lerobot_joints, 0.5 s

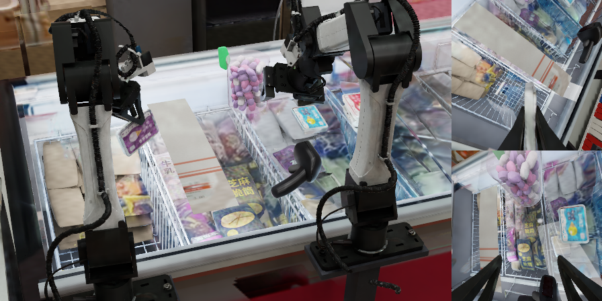R joints -3 92 58 -22 -12 10, 397 -215 523, 55 18 -82, -8 -96 -27, 85. L joints -6 115 92 -60 30 46, 399 103 532, 7 -52 -85, -82 -52 25, 15. Camera -874 312 1351, 78 -25 -58, -30 -95 0
{"right_j1.pos": -2.7, "right_j2.pos": 91.6, "right_j3.pos": 57.5, "right_j4.pos": -22.4, "right_j5.pos": -11.8, "right_j6.pos": 10.1, "right_grip.pos": 90, "left_j1.pos": -6.1, "left_j2.pos": 114.6, "left_j3.pos": 92.5, "left_j4.pos": -59.8, "left_j5.pos": 30.3, "left_j6.pos": 45.9, "left_grip.pos": 16}

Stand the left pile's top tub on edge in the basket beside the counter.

{"right_j1.pos": -10.9, "right_j2.pos": 101.6, "right_j3.pos": 66.2, "right_j4.pos": -26.9, "right_j5.pos": -7.5, "right_j6.pos": -6.7, "right_grip.pos": 91, "left_j1.pos": -4.0, "left_j2.pos": 117.9, "left_j3.pos": 94.7, "left_j4.pos": -61.2, "left_j5.pos": 25.3, "left_j6.pos": 61.2, "left_grip.pos": 13}
